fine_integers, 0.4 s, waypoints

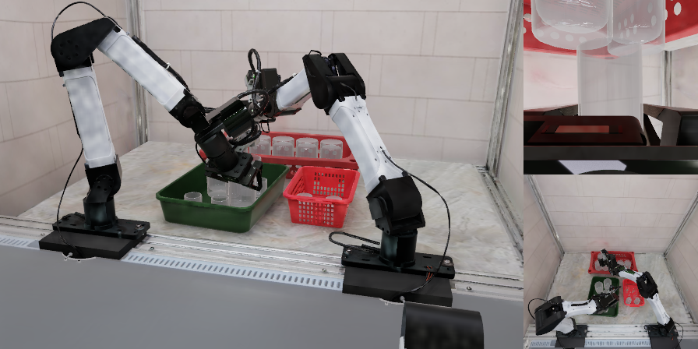R 540 129 168, 79 54 -29, -56 83 1, 65. L 209 50 77, 60 -25 -76, 38 93 0, 85. Camera -870 -264 489, 92 23 -33, 24 -97 0
54002,12897,16757,-5471,18001,4218,6516,20913,4978,7726,4717,23922,-1725,8455

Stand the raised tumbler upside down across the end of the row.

53644,12921,16629,-5514,18051,4170,8184,20678,5253,7053,4887,24126,-1664,5724
